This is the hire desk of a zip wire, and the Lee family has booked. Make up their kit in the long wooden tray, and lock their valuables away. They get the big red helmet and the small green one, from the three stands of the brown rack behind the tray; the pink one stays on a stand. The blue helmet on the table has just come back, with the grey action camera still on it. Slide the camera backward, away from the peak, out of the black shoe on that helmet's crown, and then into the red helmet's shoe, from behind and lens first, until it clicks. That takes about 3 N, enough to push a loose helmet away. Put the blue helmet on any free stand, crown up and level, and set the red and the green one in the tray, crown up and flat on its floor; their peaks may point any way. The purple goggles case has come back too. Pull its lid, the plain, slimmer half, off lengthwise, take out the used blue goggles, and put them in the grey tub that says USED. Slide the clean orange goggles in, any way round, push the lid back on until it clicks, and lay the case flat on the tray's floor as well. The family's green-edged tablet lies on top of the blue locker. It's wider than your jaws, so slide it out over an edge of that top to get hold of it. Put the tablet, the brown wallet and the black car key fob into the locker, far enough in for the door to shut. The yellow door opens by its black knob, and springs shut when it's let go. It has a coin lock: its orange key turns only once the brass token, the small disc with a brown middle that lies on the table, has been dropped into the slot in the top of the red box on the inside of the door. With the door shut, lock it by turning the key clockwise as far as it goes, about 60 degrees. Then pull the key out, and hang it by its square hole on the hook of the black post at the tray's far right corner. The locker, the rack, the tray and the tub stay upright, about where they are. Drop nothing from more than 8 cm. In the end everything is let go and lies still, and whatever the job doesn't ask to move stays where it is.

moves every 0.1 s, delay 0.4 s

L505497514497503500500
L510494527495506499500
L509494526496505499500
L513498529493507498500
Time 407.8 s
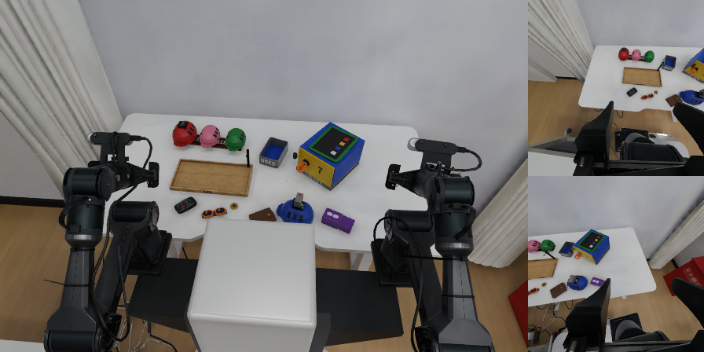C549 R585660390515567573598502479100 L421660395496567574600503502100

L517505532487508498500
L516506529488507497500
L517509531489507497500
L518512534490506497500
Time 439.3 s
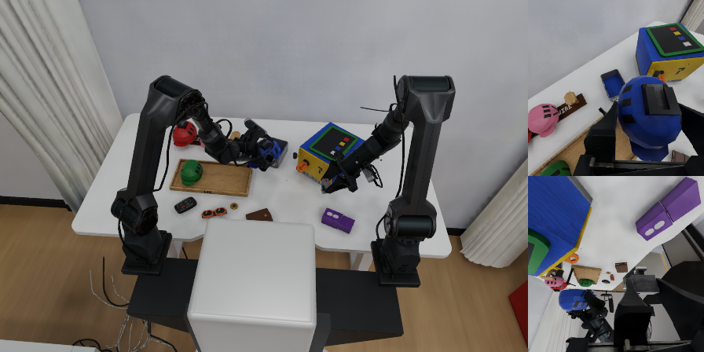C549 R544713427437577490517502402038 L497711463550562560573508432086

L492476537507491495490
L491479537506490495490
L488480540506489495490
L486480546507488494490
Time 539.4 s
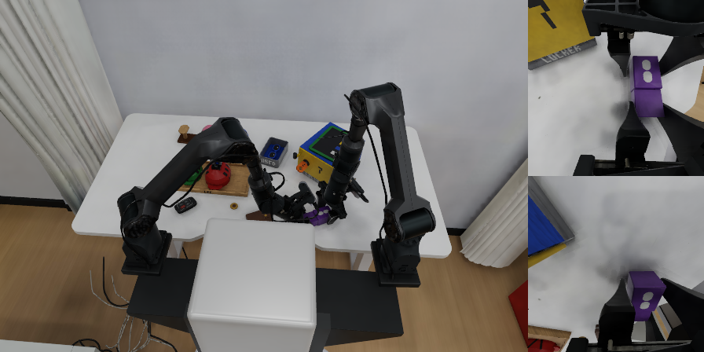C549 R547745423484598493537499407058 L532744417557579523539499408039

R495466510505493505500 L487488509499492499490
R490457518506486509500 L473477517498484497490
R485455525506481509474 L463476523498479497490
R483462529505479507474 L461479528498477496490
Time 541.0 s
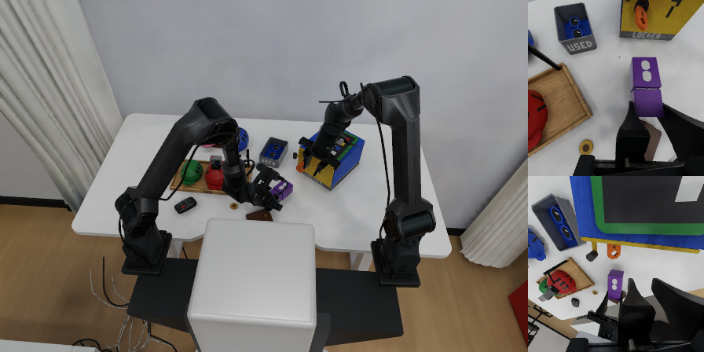C549 R534717449475597499577519439033 L503736433541579547579496439039

R487492524504486491500 L471492520503483498490
R487493523504487490500 L470493521503482498490
R488495520504488489500 L471493520503483498490
R489495519504489489500 L471494519503483498490
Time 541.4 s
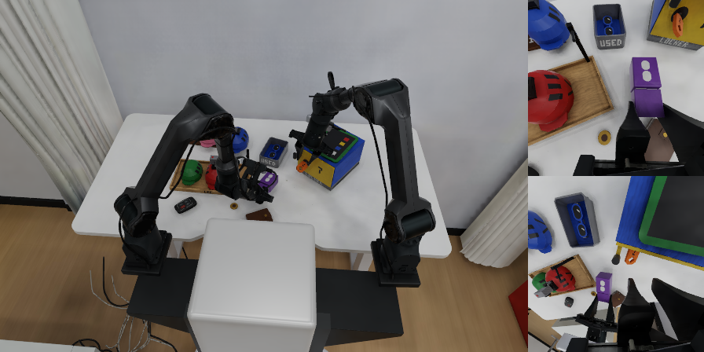C549 R529715458482598500588516455033 L494735440532578554589496454039

R492496512503492492500 L478494514503487498490
R497497506501496495500 L482498511503489499490
R500498502500499497500 L484501509502491499490
R501498501 L485504508502491500490
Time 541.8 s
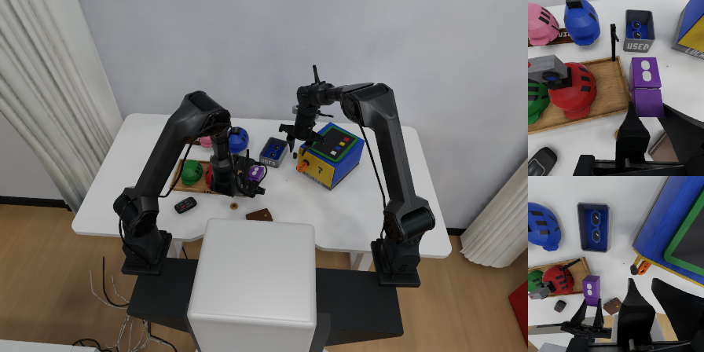C549 R524713466491600503595510469033 L484735446522576561595496470039

R501498501 L486505506501492500490
R500498501 L488505506501492500490
R500498501 L490503507502493499490
R501498501 L491503508502493499490
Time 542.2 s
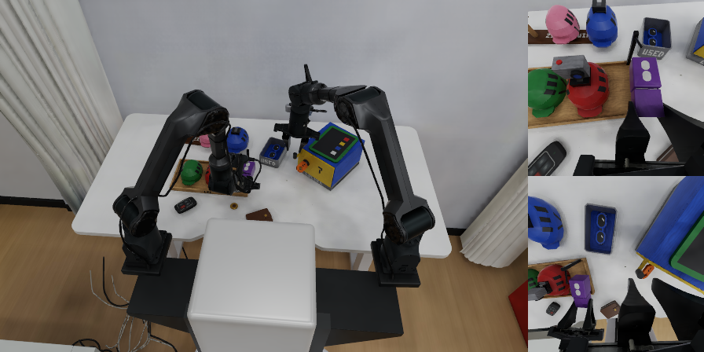C549 R522713468495600504597506475033 L479734449516574565598496480039

L491502508502493499490
L493501507502494499490
L495500506502496499490
L497500505502497499490
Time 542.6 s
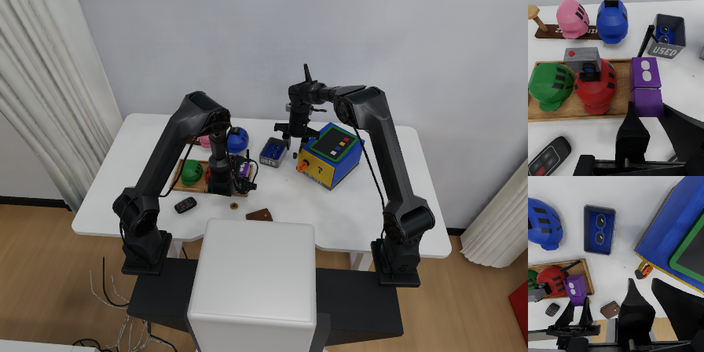C549 R522713469496600504597505474033 L476736450511575566599498485039

L498499504501497499490
L499499504501497499490
L499499504
L499498503
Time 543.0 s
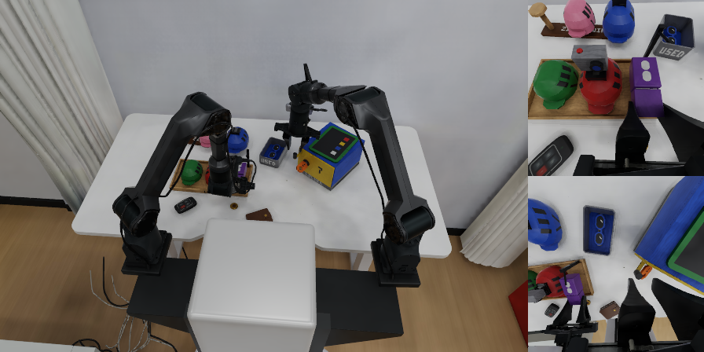C549 R523713469497600504597504474033 L474737451509574566599498489039

L499499502
hold
hold
hold
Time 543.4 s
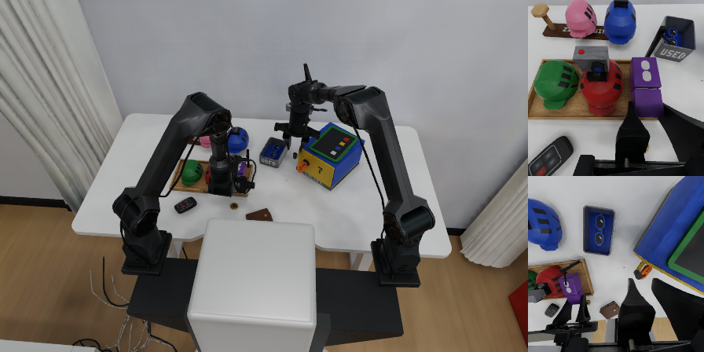C549 R523713469497600504597504474033 L474737452508574567599498490039

hold
hold
R500507500 L501504500501500500504
R500513500499500499500 L501507500
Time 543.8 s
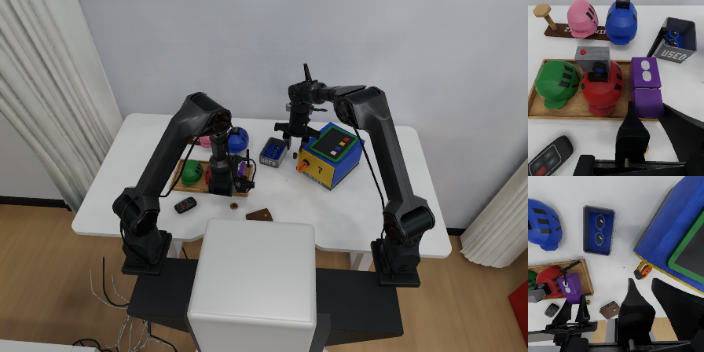C549 R523713469497600504597504474033 L474737452508574567600498491039

R501517500498500499500 L501508501502500500500
R501516500 L501508500
R500513501498500499500 L502506500
R499510502 L504506499
R500509502 L505507499
R501509502 L505509498500503501500
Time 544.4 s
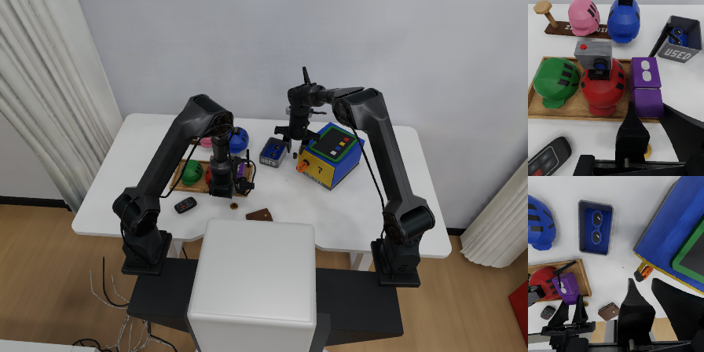C549 R523716468498600502597502474033 L473739453507573568600498493040

R501509502499500500500 L505509498500503501500
R500507502 L505506498500503501500
R500504502 L505503498
R500501502 L505501498
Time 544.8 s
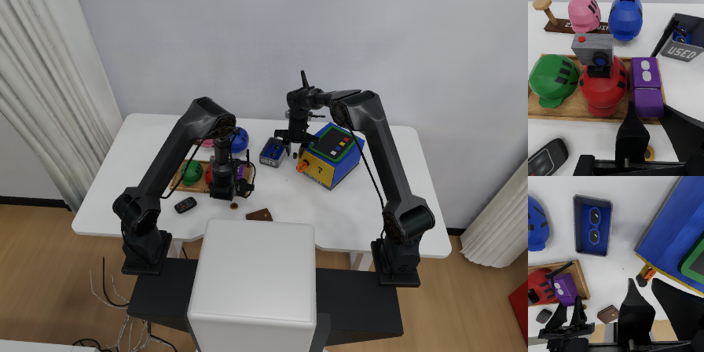C549 R523720468499600501597501474033 L473741453506572569600498494040

R501500501501500500494 L504501498500503500514
R501500501501500500494 L504501498500503500511
R501500501500500500488 L503501498500502500506
R501500500500500500488 L502502497
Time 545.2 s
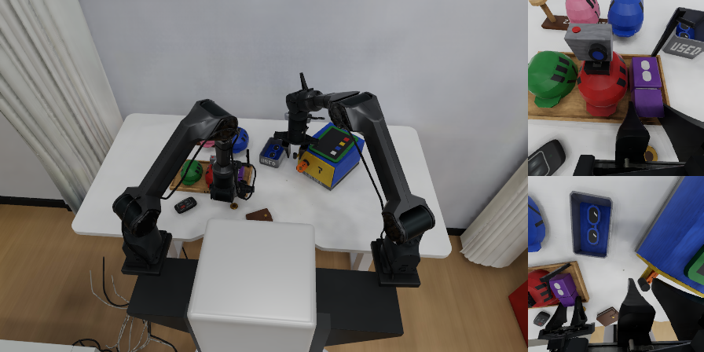C549 R523722469499600500597501474033 L473743453505573569600499494040

R501500500500500500488 L500502497
R501500501500500500490 L499502498
R500500500500500500492 L499502498
R500500500500500500495 L499502498
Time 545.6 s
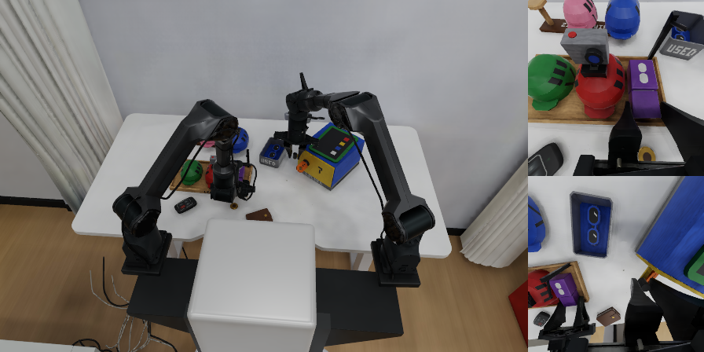C549 R523722469499600500597501474020 L474742453507572569600498492050

R500500500500500500495 L499502498
R500500500500500500504 L499501499
hold
hold
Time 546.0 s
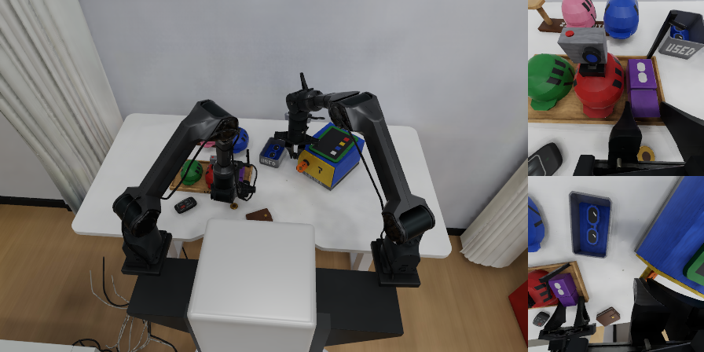C549 R523722469499600500597501474014 L474743453507572569600498491050

hold
R493501487 L499488494500501500500
R485501474501500501500 L499475490500502499500
R487501477 L499477492
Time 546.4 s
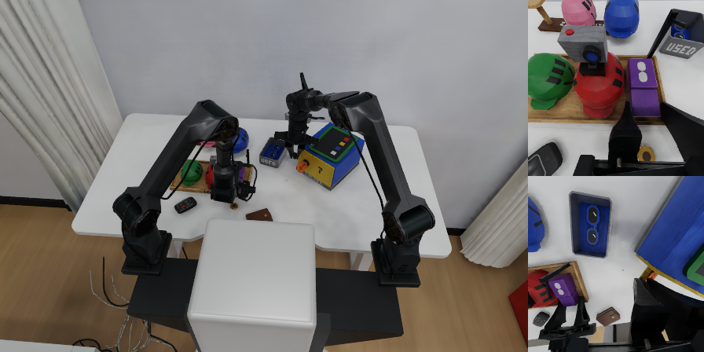C549 R523722469499600500597501474014 L474743453507572569600498491050

R489501471 L500481494495505499500
R489501466 L500485495489508499500
R493501474 L500489496490507499500
R496502471 L499489497489509501500
R497502465 L499488496488511502500
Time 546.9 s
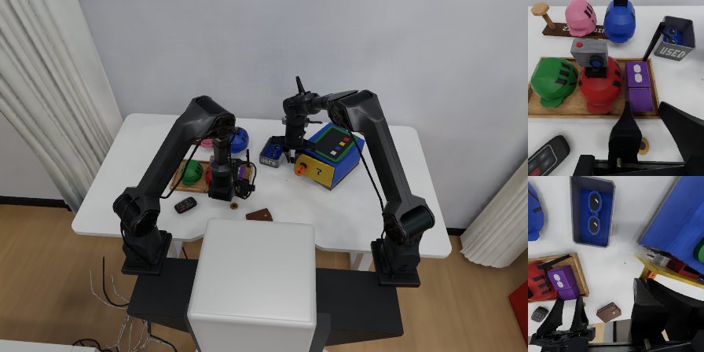C549 R520722463499600500597501475014 L474738451509572568599497490050

R498502472 L499490496491509502500
R502502471 L498492494490511503500
R504502466 L499492495490514504500
R504502473 L500493497493511503500
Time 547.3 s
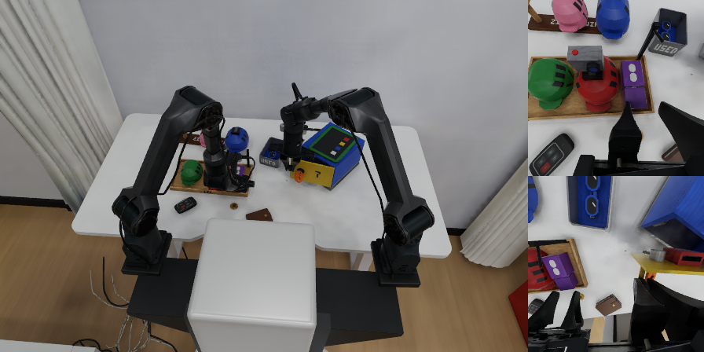C549 R519722453499600501597501475014 L475735449515580558598494483050

R508502472500500500500 L501493499494513504500
R512502468 L501493499494514505500
R510502475 L502493500495511504500
R515502475 L501494500495512505494
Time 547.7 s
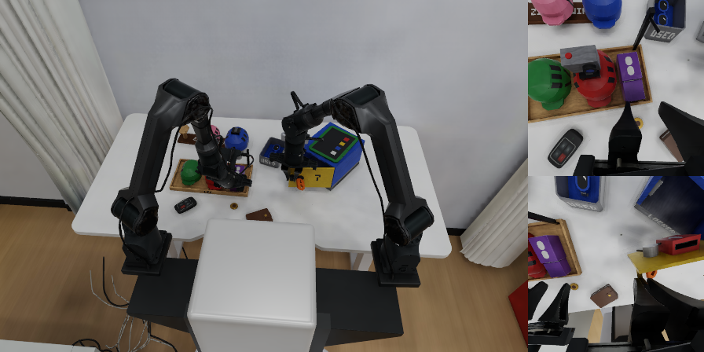C549 R520722443499600501597501475014 L474733446518588544596494473050

R520502472 L501495499495514506494
R516502478 L500494501497512505494
R521502479 L500495500494512506500
R526502477 L500495499492513507500
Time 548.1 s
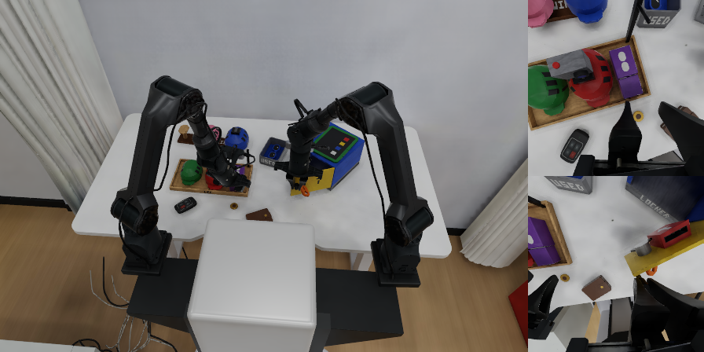C549 R523722434499600501597501475014 L474733444519592534592495461049

R521502482 L500495501494510506500
R525502484 L500497499494513507500
R530502483 L499498497494515508500
R539502482500500500500 L499500496493518510500
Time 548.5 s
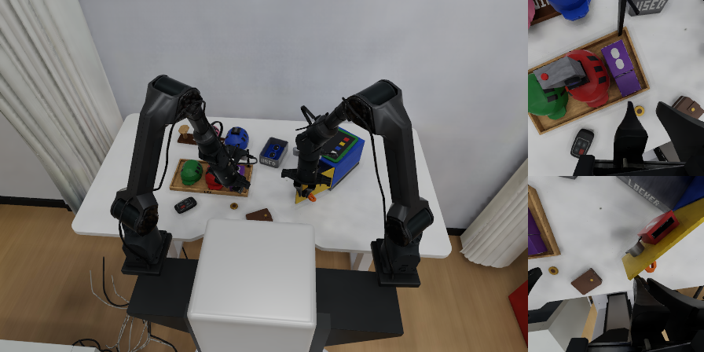C549 R529722426499600501597501475014 L474733442517596524587498450042

R541502485 L498502494493519511500
R529502491 L498502495495514508500
R522502496 L498502494495515509500
R518501498 L498503494494517510500
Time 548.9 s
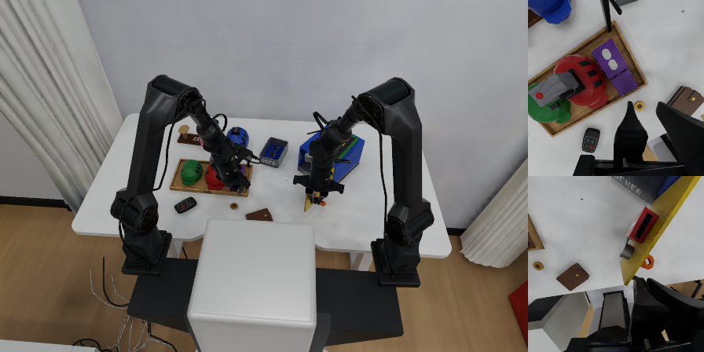C549 R538722420499600501597501474014 L474733441512598515579500439042

R519501498 L499503494494520512500
R519502499 L498504492494521514500
R512501500 L497504493494521514500
R506501500 L497504494495520515500
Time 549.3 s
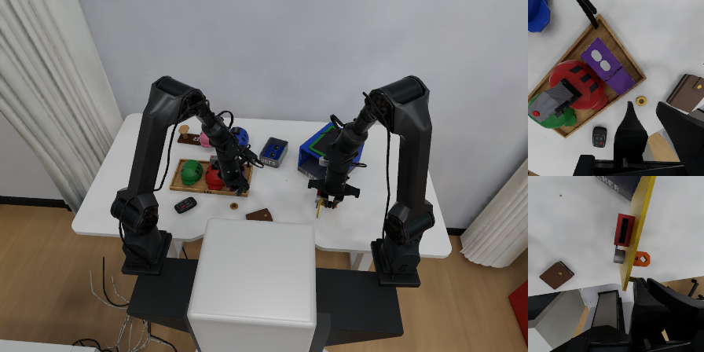C549 R547722417499600500597501475014 L474733440504600507568502427042

R502501500 L497503494495520515500
L497503494495520515500
L497503495496520516500
L496502496496519516500
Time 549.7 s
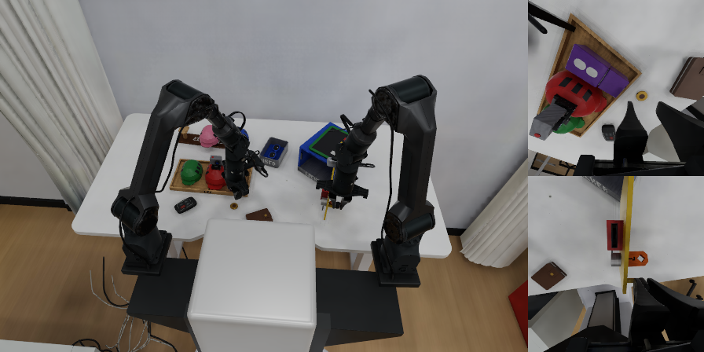C549 R552722416499600500597501475014 L473735437491600501550505413042

L496502496497519517500
L496502497497519517500
L496503498497519518500
L496503499497518518500
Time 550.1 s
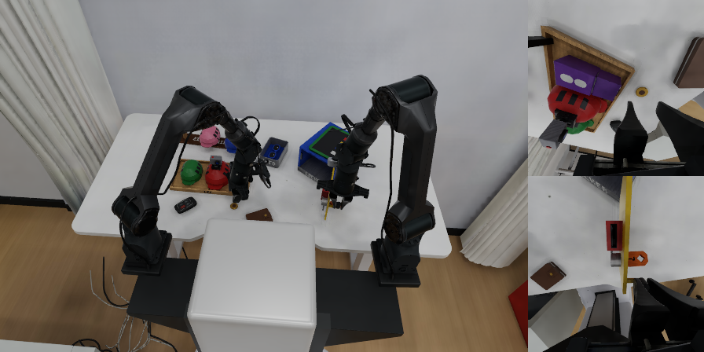C549 R553722416499600500597501475014 L473737435475597500530507405042

L496503500498517519500
L496503500498517519500
L496503501499517520500
L496503501499517520500
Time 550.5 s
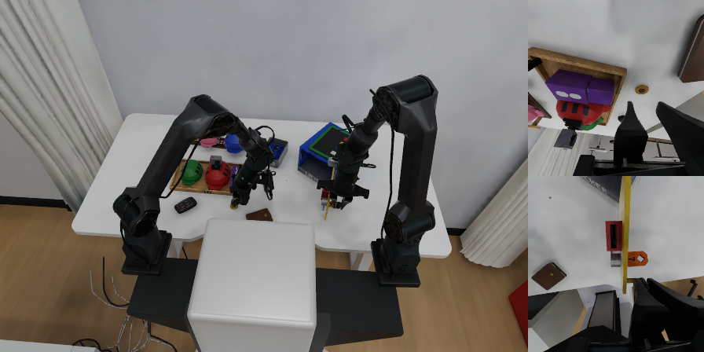C549 R553722416499600500597501475014 L472738434460592503511508401042

L497500501499511514500
L497498501499506508500
L498497502499502503500
L498497502
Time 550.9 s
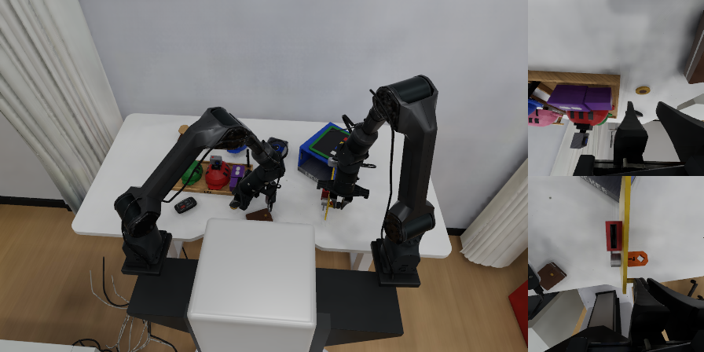C549 R553722416499600500597501475014 L472740434442581512488506401042

L498497501
L498498501
L498498501
L499498501
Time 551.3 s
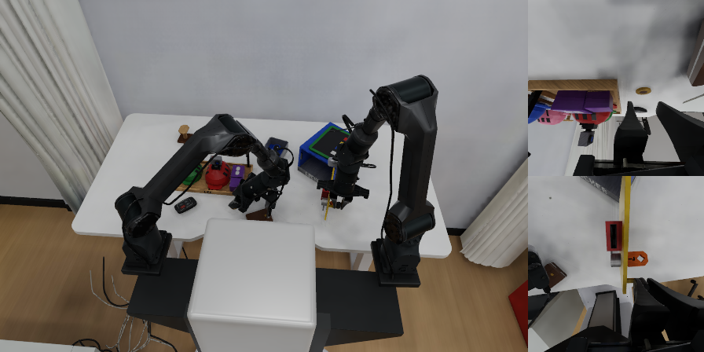C549 R553722416499600500597501475014 L471741434437576515481504402042

hold
hold
hold
hold
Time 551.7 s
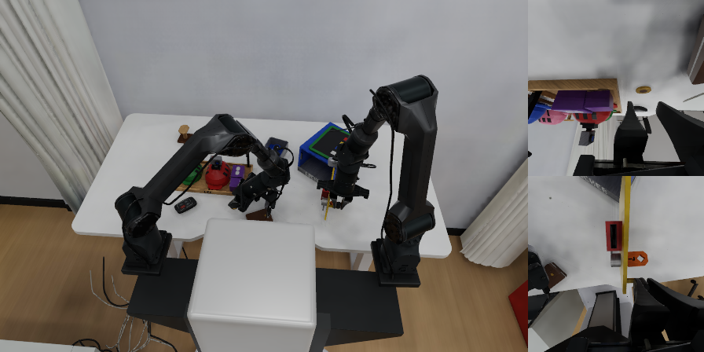C549 R553722416499600501597501475014 L471741434436575515481503402042

L501505500
L501508499
L500510499
L500511499499500501500
L501512500
L501511500
L500511499
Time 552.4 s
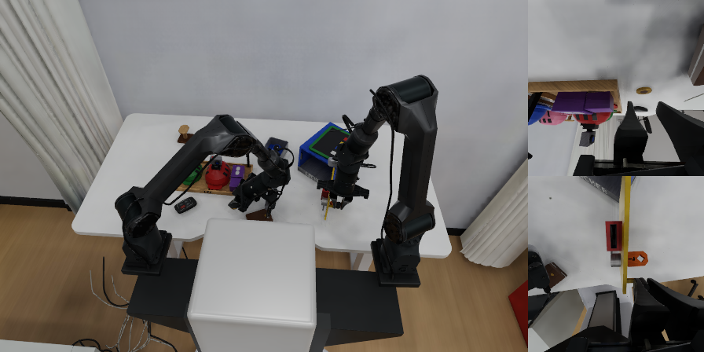C549 R553722416499600501597502475014 L471741434436575515480503402042

L500508499
L501505500
L501503500500500500495
L502503500500500499495
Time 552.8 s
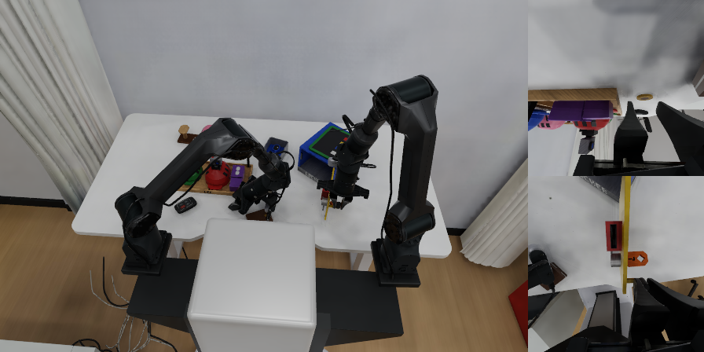C549 R553722416499600501597502475014 L471744434435575515480502402042

L501503500500500500490
L500502499500499500490
L500502499500499500490
L500501499500500500490
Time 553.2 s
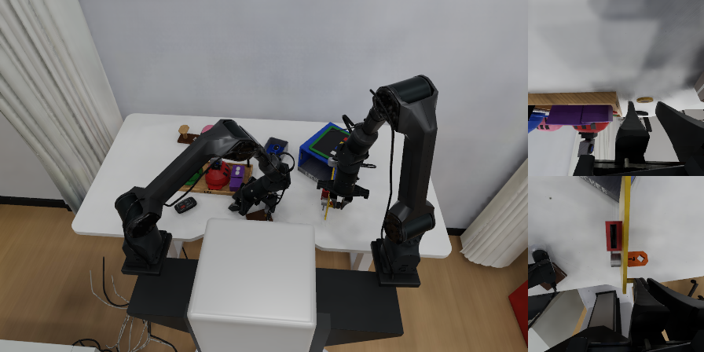C549 R553722416499600501597502475014 L471745434435574515480502402039

L500501499500500500490
L500501500500500500490
L500501500500500500495
L500500500500500500495
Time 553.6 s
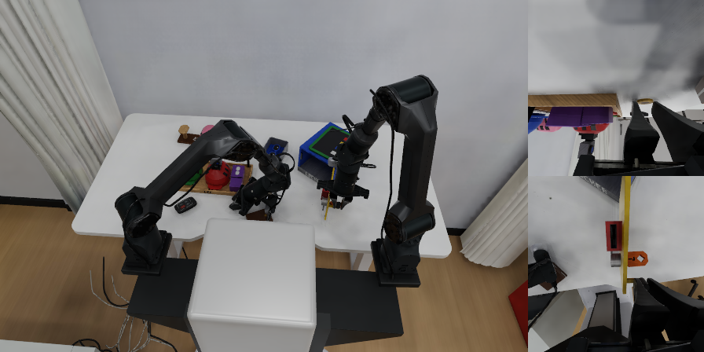C549 R553722416499600501597502475014 L471746434435574515480502402026

L500500500500500500495
L500501500500500500505
hold
hold
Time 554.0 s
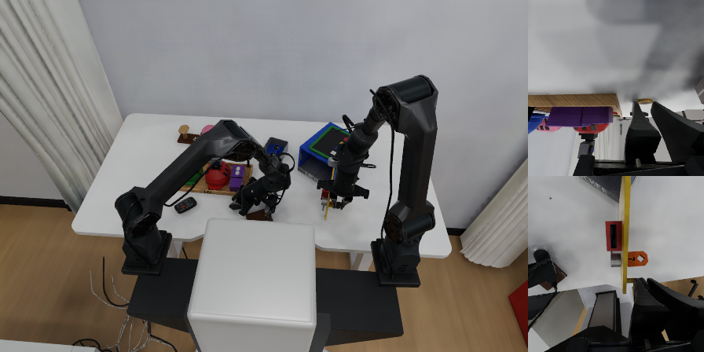C549 R553722416499600501597502475014 L471746434435574515480502402025

L500490500501500499490
L500480500501500498490
L506474499497497491490
L513470500493493485490
L518471499490491480490
L519472497489490478490
L523476497489492477490
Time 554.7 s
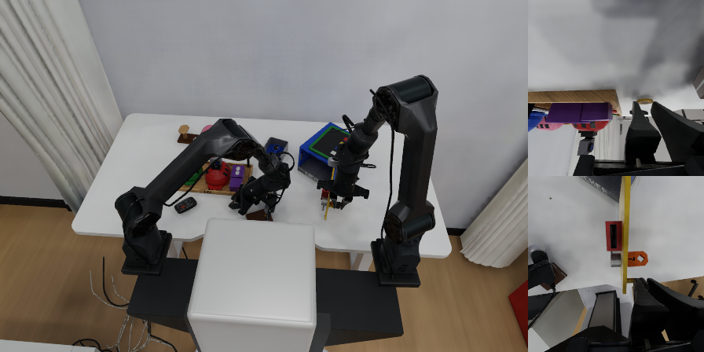C549 R553722416499600501597502475014 L471743434435575515480502402024

L527478497489494476490
L531481497489496475490
L534482498490496474490
L538482500492497474490
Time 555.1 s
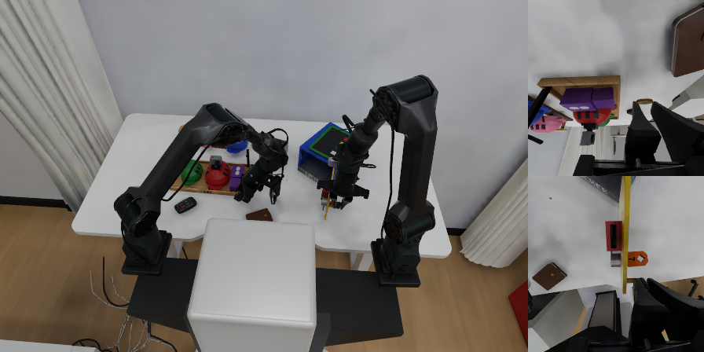C549 R553722416498600501597502475014 L476735435451587502489496401024

L541482501493498473490
L544481503494499472490
L546480504495499472490
L549479506497499471490
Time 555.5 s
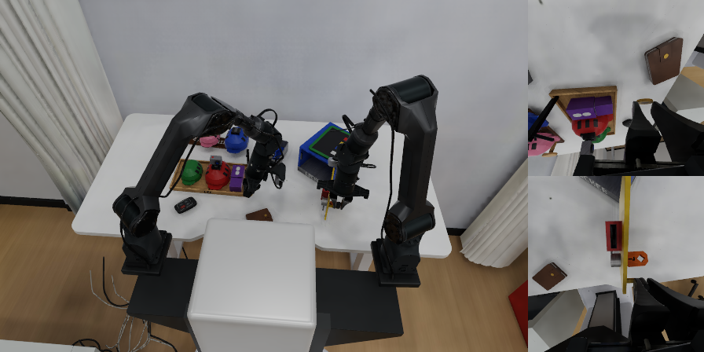C549 R553722416498600501597502475014 L485730434474596488493486401024

L550479506498499471490
L552478507500500471490
L553478507501500471490
L539481507502500479490
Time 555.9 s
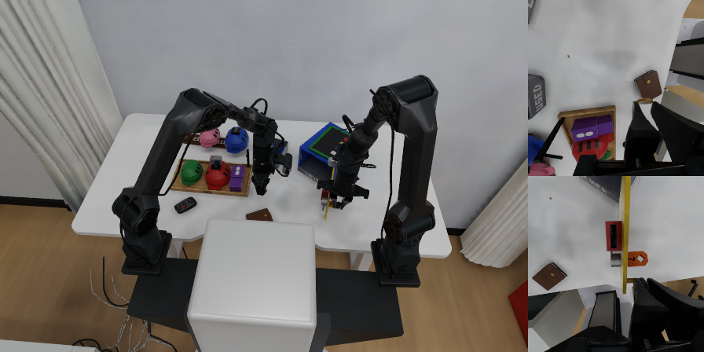C549 R553722416498600501597502475014 L497727433501598479490479403024

L538482507503499480490
L541483507503499479490
L535486507503499482490
L538487506504499482490
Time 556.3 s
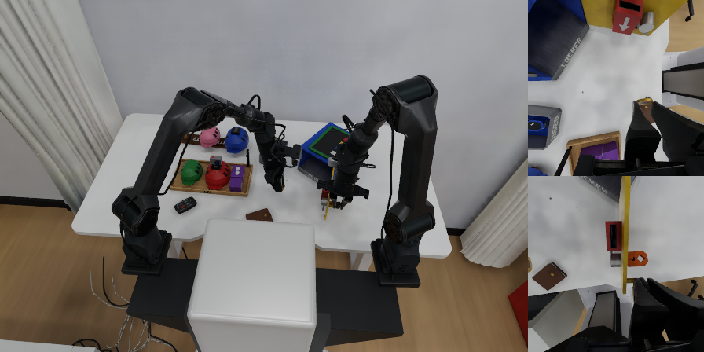C549 R553722416498600501597502475014 L511723434528593476484480403024

L539488505504499482490
L539488504505499483490
L537491502505499485490
L531495501504499488490
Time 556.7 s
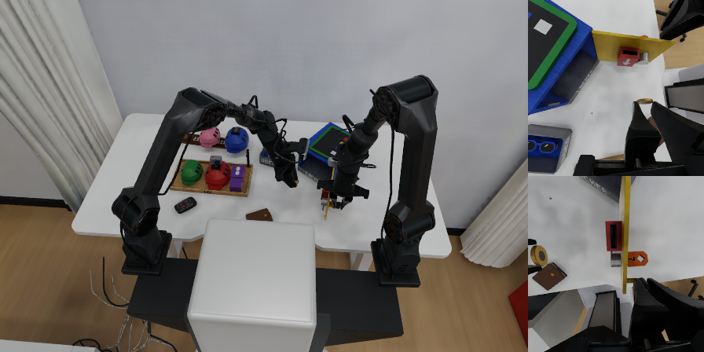C549 R553722416498600501597502475014 L522720435546586478481486403024

L526497501503499490490
L522497501503498492490
L519496502503498493490
L517495502503498494490
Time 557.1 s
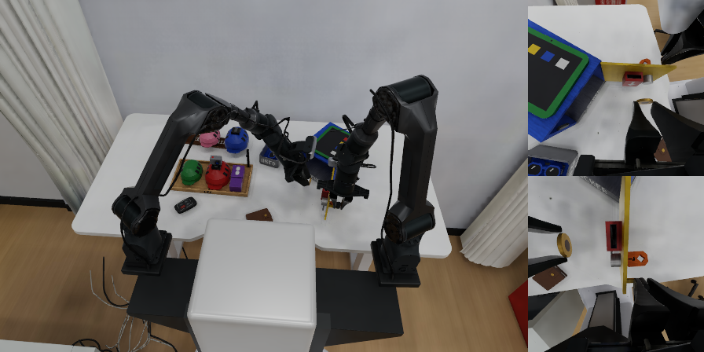C549 R553722416498600501597502475014 L532719436559579482479493402024

L515496502502499494490
L514496501502499495490
L514496501502499495490
L513495501502499495490
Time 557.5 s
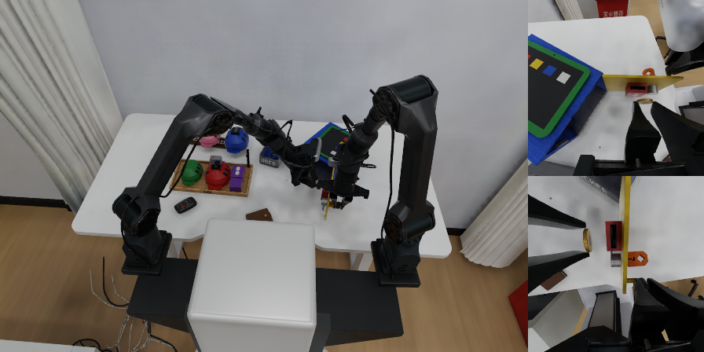C549 R553722416498600501597502475014 L537720436564575484479497402024

L511494501501499496490
L508493502501499497490
L506493502
L505493502
